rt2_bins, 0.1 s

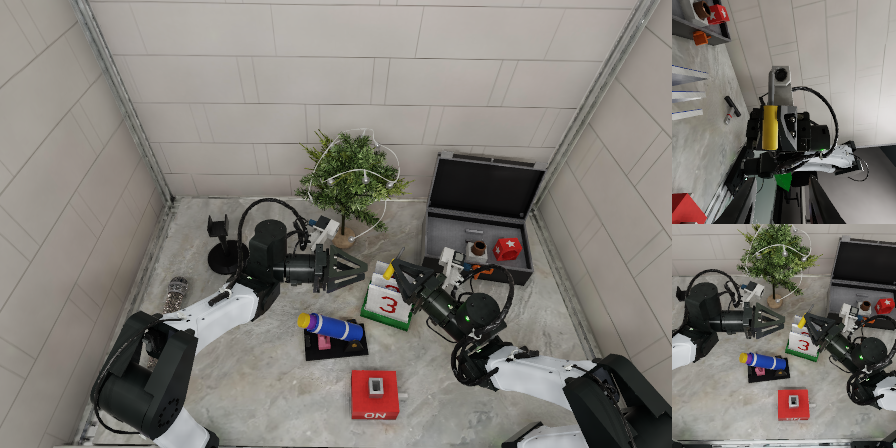R 324 -76 256, 72 68 13, -17 -1 99, 15. L 301 1 270, 2 -100 -7, -19 -8 98, 39. Camera -129 54 922, 65 -1 -76, 0 -100 1

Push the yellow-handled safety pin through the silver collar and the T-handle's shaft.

0 128 128 128 127 128 128 255 128 128 128 128 128 128 152
